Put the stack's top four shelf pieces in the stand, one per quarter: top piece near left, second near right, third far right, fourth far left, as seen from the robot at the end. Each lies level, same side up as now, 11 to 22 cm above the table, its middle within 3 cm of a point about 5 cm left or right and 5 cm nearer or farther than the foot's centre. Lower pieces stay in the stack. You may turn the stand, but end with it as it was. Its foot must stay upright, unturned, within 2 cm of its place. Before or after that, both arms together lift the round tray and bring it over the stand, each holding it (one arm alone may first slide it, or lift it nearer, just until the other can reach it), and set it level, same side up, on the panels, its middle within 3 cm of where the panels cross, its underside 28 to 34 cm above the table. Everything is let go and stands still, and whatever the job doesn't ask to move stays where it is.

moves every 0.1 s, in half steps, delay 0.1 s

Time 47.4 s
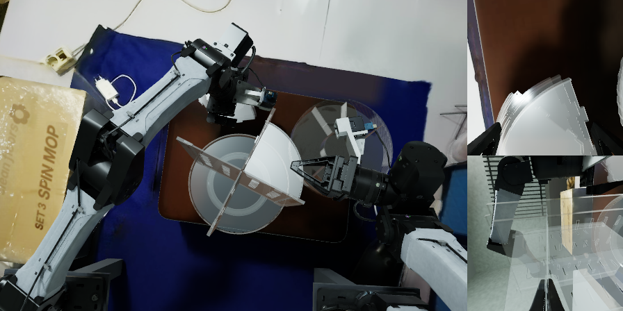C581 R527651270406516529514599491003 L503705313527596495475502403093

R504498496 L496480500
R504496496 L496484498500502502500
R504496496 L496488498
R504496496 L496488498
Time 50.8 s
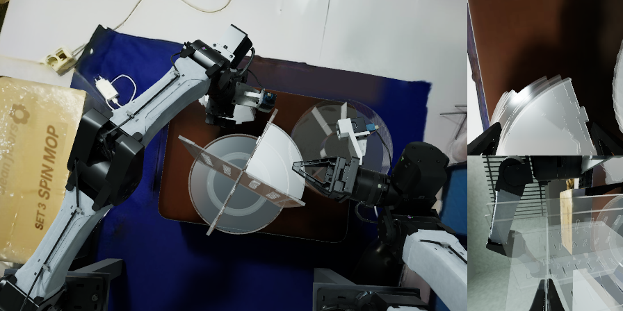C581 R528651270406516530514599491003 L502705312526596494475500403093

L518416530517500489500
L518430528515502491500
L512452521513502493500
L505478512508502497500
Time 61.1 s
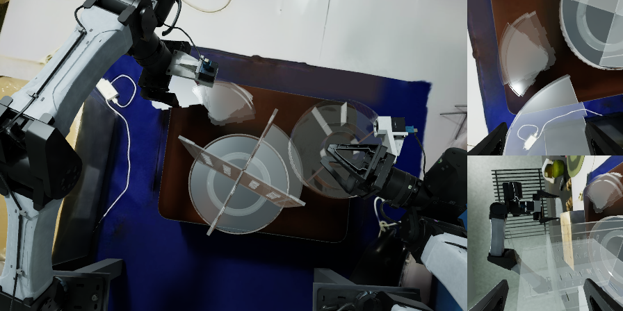C581 R542650275413515547511599488079 L472676315529594484472492404081

R514478505498508498472 L451420458491508485500
R514470503496510498485 L442410451491508483500
R513478507496508498500 L457416464495506486500
R508452497492508497500 L458404445497504484500
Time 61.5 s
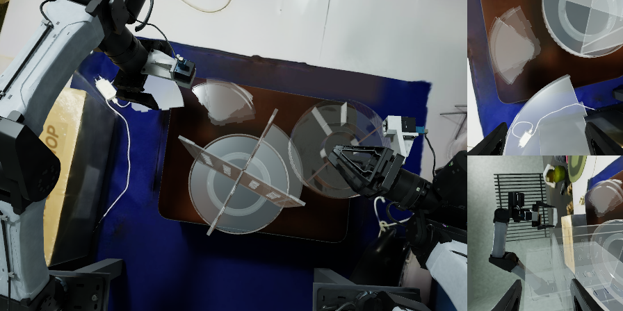C581 R544646275415515550512599491051 L463670311531593479469489405081

R501426488488506499500 L465398415500508480500
R496390476490506497500 L473384382502508478500
R492380469486504499500 L487370381512508475500
R481404460478500500500 L499372384518506473500
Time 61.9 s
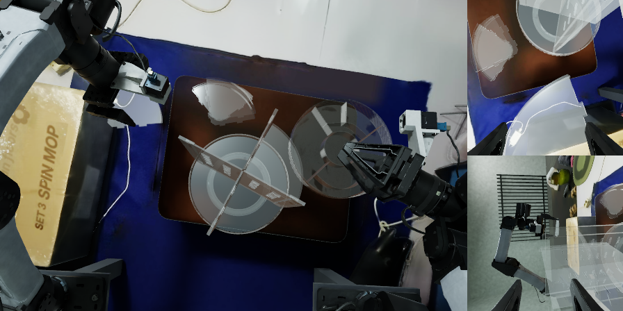C581 R544629273416514552514599495051 L456659298535591476466488407081

R471426456472496500500 L505384382516508473500
R459466455470490500500 L510406394512506475500
R455490456474486498500 L511422407510506479500
R455506460480484496500 L513432413506506480500
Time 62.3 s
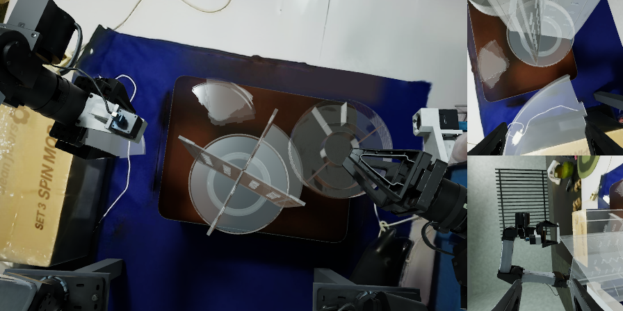C581 R538614267413517547515599491051 L454643281542589483463500407081

R468508471484490495500 L512446431503504484500
R462508471493486493500 L516446429503504484500
R454510468497482492500 L522444420501504486500
R441514463499476492500 L528438406501506484500
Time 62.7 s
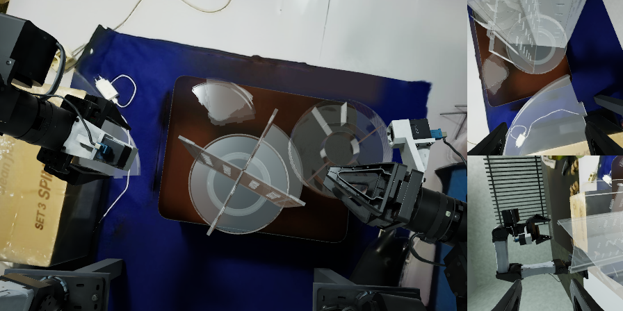C581 R531615260409521536517598486051 L455636272546588487460507408081

R458514475498482494500 L522444422499502486500
R458518475498484494500 L532452426495500488500
R454522474498482494500 L546462427493498491500
R441526465497476492500 L561464421493500493500
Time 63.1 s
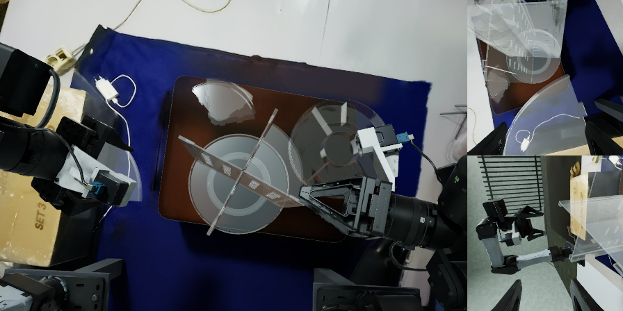C581 R522616254405523523521597489051 L459630262549587488457512411081

R458522479496484494500 L547466438495498492500
R461524485496488494500 L552468452496494494500
R459526485496488494500 L561474461496492496500
R450528478497482492500 L578476458498494498500
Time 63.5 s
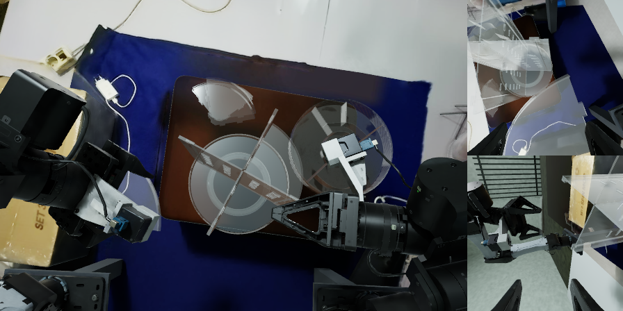C581 R514617248404524510524597493051 L468627252549586484454510412081

R461524487496488494500 L563476471500494496500
R472522498496494494500 L564474483502490496500
R478518500498496496500 L571474486502490496500
R478518498496496496500 L581476484502492498500
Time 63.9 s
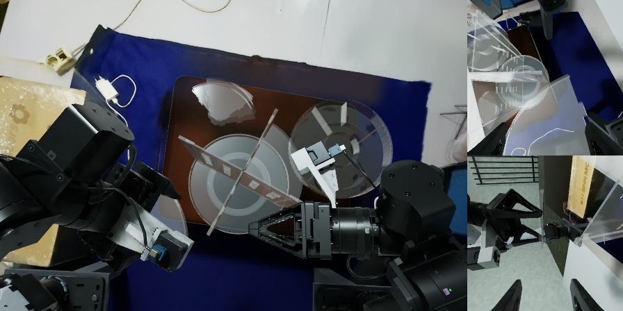C581 R507619244403526500526596495051 L478626245547586482452508413081

R486518503 L585476485502492496500
R493516507496502496500 L577478494502490496500
R497516510496504496500 L556478500502490494500
R499516510496504496500 L550478504502490494500
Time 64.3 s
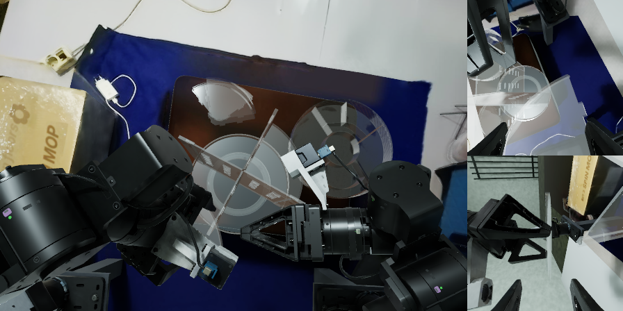C581 R505620242404526497526596496051 L490626242545587482451507413081

R499514508496504496500 L544476504502492494500
R499514508496504496500 L546476502503494492500
R499514508496504496500 L542478501503496492500
R499514508496504496500 L532480503503494492500
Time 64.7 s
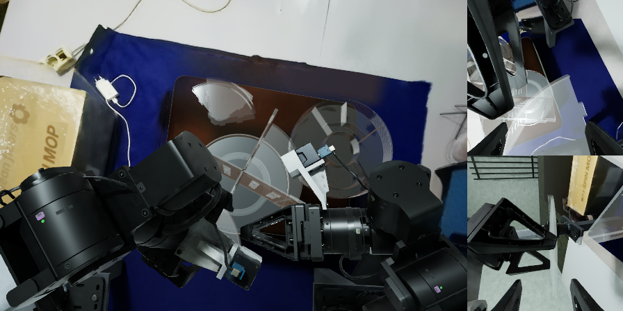C581 R505620243404526497527596496051 L496625241545587483452507412081

R499514508496504496500 L530478502503496492500
R497514508 L528478502503496492500
R498510504 L530478502503496492500
R500506502 L530478500503496492500
